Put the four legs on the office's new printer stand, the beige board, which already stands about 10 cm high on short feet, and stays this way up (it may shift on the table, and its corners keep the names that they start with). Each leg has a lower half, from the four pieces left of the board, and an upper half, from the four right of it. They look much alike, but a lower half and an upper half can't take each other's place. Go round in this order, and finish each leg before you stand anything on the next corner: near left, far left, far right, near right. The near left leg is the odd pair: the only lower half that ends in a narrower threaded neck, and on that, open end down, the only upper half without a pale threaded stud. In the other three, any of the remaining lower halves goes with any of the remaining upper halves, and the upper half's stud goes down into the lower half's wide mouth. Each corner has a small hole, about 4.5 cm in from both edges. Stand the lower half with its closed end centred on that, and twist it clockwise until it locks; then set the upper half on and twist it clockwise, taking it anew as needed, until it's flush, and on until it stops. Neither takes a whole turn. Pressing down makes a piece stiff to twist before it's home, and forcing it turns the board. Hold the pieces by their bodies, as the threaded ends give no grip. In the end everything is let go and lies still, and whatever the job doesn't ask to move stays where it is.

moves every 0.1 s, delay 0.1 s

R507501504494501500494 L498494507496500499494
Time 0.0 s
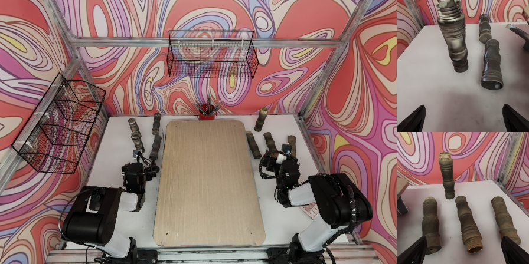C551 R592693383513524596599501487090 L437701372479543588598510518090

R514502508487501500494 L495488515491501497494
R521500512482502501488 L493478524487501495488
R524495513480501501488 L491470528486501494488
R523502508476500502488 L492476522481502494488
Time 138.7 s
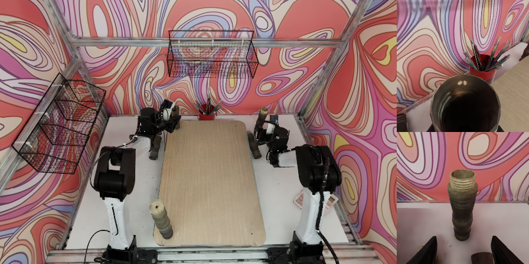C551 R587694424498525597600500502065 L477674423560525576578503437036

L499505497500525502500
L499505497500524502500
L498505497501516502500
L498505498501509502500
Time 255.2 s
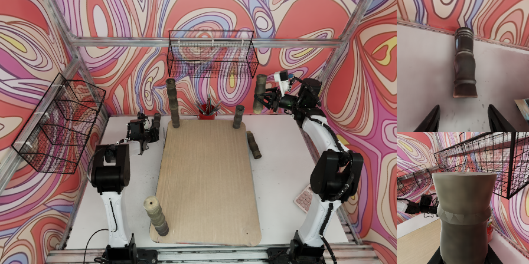C551 R558632415408503540540523589035 L442707422512560579596474505055

R472491515519479506500
R479498510515484504500
R484506507513487502500
R488511505512489502500
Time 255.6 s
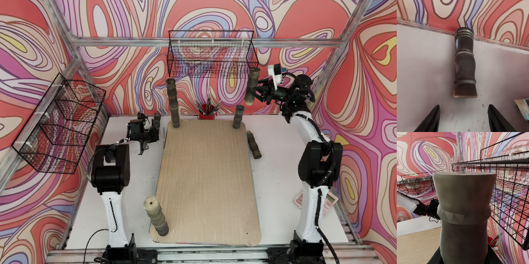C551 R551629420403493523522510597035 L442707422512560579596474505055

R489514508512491501500
R490517506508493501500
R492520504503496501500
R494518502
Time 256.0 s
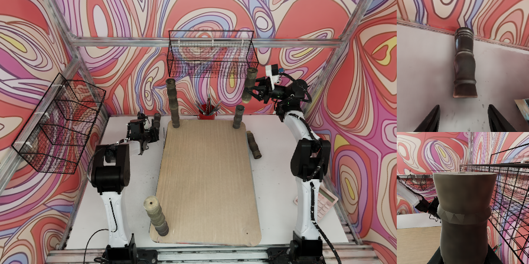C551 R549630421402490514514499599035 L442707422512560579596474505055

R496519503
R497524505
R497528506497500501500
R497530508495500501500
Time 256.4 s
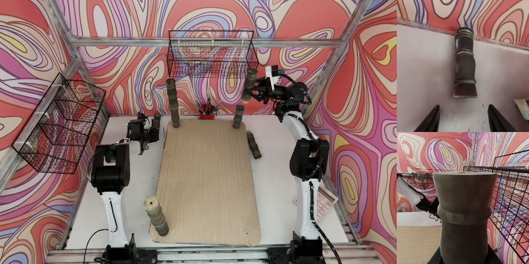C551 R549630420401490513514495599035 L442707422512560579596474505055

R497529508495500501500
R497526508495500501500
R497526509494500501500
R497526510494500501500
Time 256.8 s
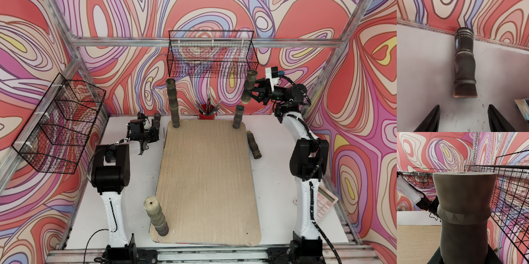C551 R549630419401490513513494599035 L442707422512560579596474505055

R497527510494500501500
R497526510494501501500
R497522508494501501500
R498513505497501501500
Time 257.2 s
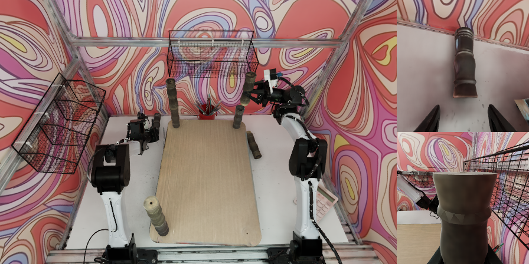C551 R549636421401490513513499599035 L442707422512560579596474505055

R499503504
R500499503
R501497502
R501495501
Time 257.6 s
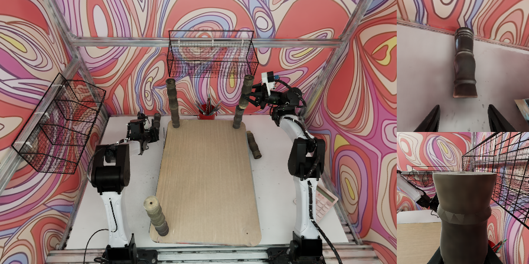C551 R548638421401490513513500599035 L442707422512560579596474505055

R501495501
R500496500
R500496500
R500497499
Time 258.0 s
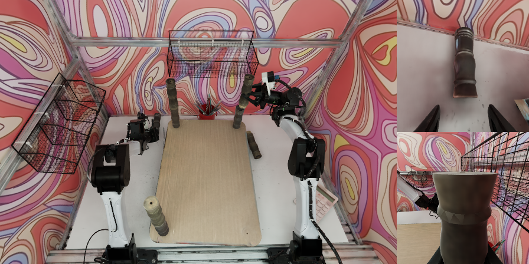C551 R548638422402490514514500599035 L442707422512560579596474505055

R500497499
R500497499
R500497499
R499503499
R498508499500499501500
R498509499
R498513500
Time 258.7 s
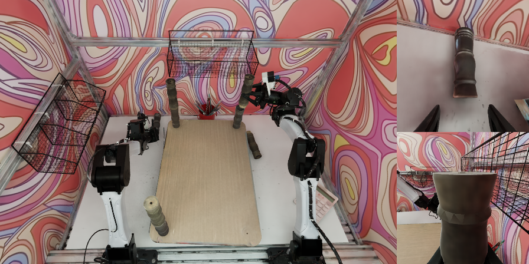C551 R548637422402489514514499599035 L442707422512560579596474505055

R499517501
R499518502
R499520502496500501500
R499521502495499500500
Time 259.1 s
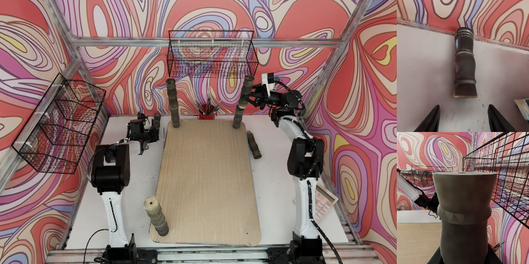C551 R548639421402489513514496599035 L442707422512560579596474505055

R499520502495499500500
R499518502495498499500
R499519501495498499500
R499518501495498499500
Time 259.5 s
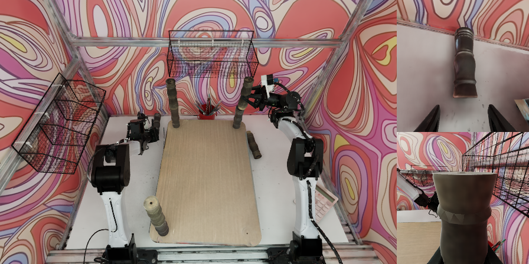C551 R548641421402489513514498599035 L442707422512560579596474505055

R499517501495498499500
R499517501495498499500
R499517501495498499500
R499517501495498499500
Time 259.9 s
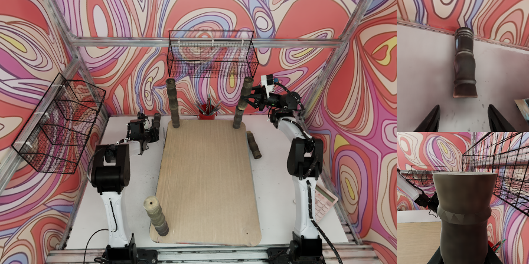C551 R548641421402488513513498599035 L442707422512560579596474505055

R499517501496498499500
R500516501496498499500
R501514501496499499500
R502512500495498498500
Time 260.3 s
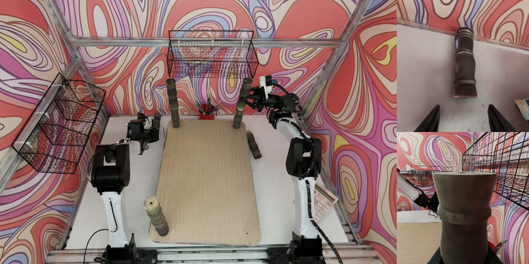C551 R547643422402488513513500599035 L442706422512560579596474505055

R501505498497498498500
R501503497498498498500
R501503497499498498500
R501503497
R501502498
R501502498
R501502498
R501502498
R501502498
R501502498
R501502498
R501502498
R501502498
R500504499499501498507
R500505499499504498500
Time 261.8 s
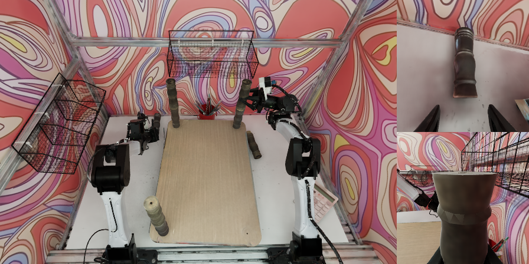C551 R547644422402488513513501599035 L442706422512560579596474505055

R500507500499507499500
R499508502499510499500
R498510505499513500500
R497511507499515500500
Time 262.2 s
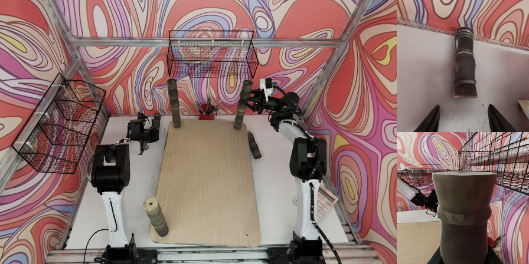C551 R548644421403489521521500598035 L442706422512560579596474505055

R497511509499518500500
R498511510499520500500
R497511511498523501500
R497510512497526501500
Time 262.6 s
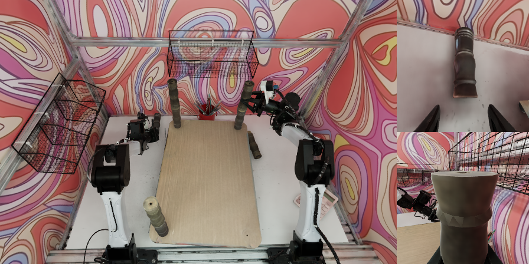C551 R549644421407488536536499593035 L442706422512560579596474505055

R498509512497528501500
R498509513497530501500
R498508512497530501500
R498508512497531501500
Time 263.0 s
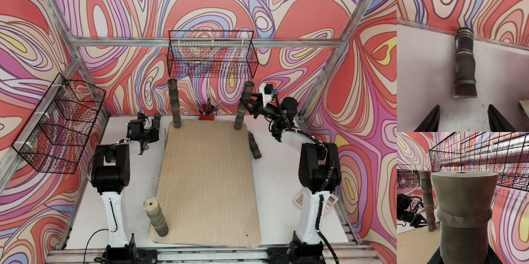C551 R549645422419487557558501582035 L442706422512560579596474505055

R499507512497532501500
R500506511498533501500
R501505510498533501500
R501504508498533501500
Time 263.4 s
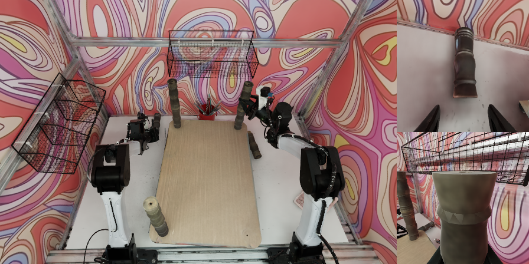C551 R549645423434488574575502566035 L442706422512560579596474505055

R502503507499533501500
R503503506499534501500
R503503505498534500500
R504503503498534500500
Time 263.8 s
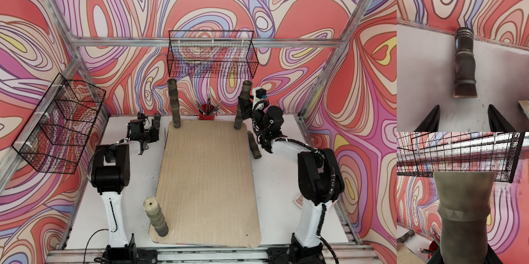C551 R549646425460487591591503541035 L442706422512560579596474505055

R506504501498534501500
R507504500498535501500
R507504499498535501500
R507504499498535501500
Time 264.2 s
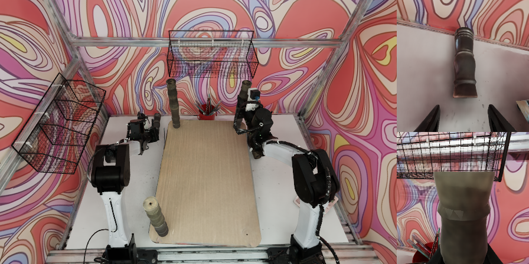C551 R550646425483487598598504518035 L442706422512560579596474505055

R507504500498535501500
R507504499498534502500
R507505498498534502500
R508505496498535502500
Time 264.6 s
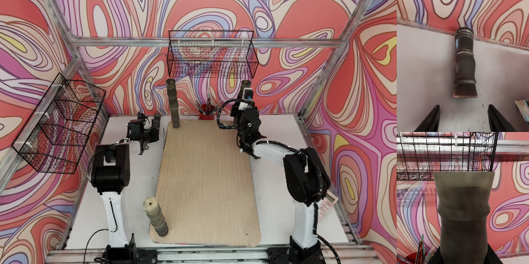C551 R550646426510488599600503491035 L442706422512560579596474505055

R509505494498535502500
R510505493499535503500
R511505492499528503500
R511505490499521503500
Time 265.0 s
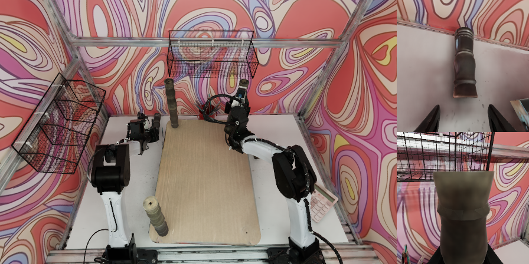C551 R550646428533488594595502467036 L442706422512560579596474505055

R512505490499516503500
R511505490499514503500
R510505491499513503500
R510505491499512502500
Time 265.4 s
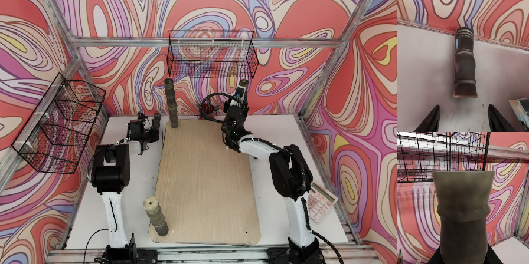C551 R550646427538488592592503462036 L442706422512560579596474505055

R510505492499511502500
R509505492499510502500
R509505493499509502500
R509505493499509501500
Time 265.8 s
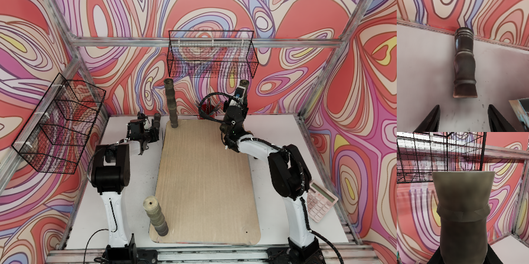C551 R550646427541488590591503459036 L442706422512560579596474505055

R509504494499508501500
R509504494499507501500
R509504495499506502500
R509504496499506502500
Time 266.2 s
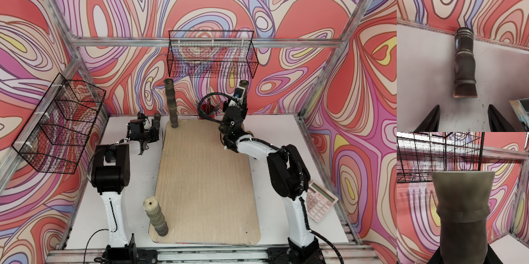C551 R550646426543488590590503457036 L442706422512560579596474505055

R508504497499505501500
R508504497499504501500
R507504498499504501500
R507504498499504501500
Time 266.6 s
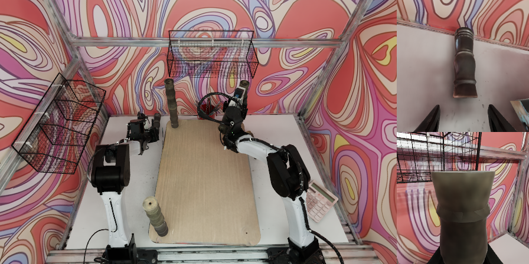C551 R550646426544488589590504456036 L442706422512560579596474505055

R507504498499503501500
R507504498499503501500
R507504498499503501500
R506504498499503501500
R507504499499503501500
R507504499499503501500
R506504499499503501500
R506504499499503501500
R506504499499503501518
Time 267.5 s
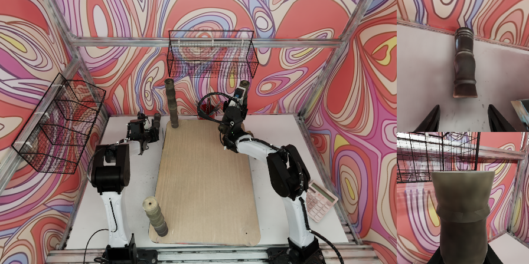C551 R551646425545488589589504455036 L442706422512560579596474505055

R506504499499503501518
R505501501500501500511
R501487502504496501500
R499485502504495500500
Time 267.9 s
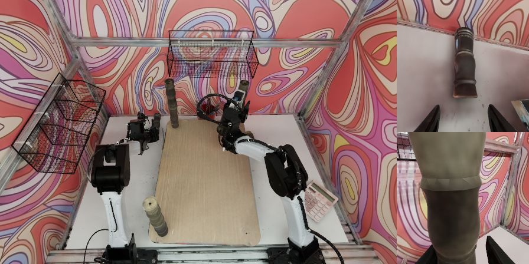C551 R552651424551492586586502449053 L442706422512560579596474505055

R497486501503495500500
R496485502503488500515
R494483503503481500515
R494479503504476500508
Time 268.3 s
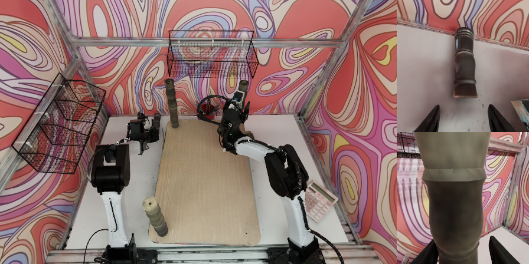C551 R552653425544493589590499456067 L442706422512560579596474505055

R491471502506473502500
R488468501507471503500
R485471501506469503500
R484474500506468502500
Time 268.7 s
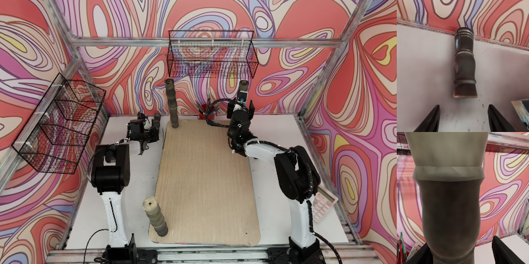C551 R552651426522494597597499478067 L442706422512560579596474505055

R483475499505468502500
R483475497505468502500
R482474496506468502500
R482473494506468502500
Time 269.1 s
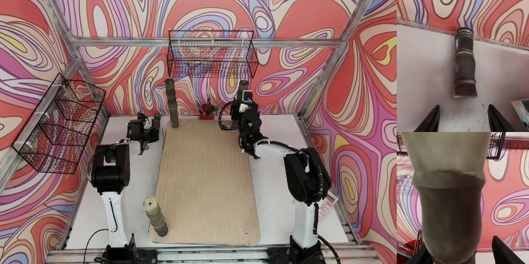C551 R550651427495495600600500505067 L442706422512560579596474505055

R483474493506468502500
R483474492506468501500
R484474490506468501500
R484474489506468501500
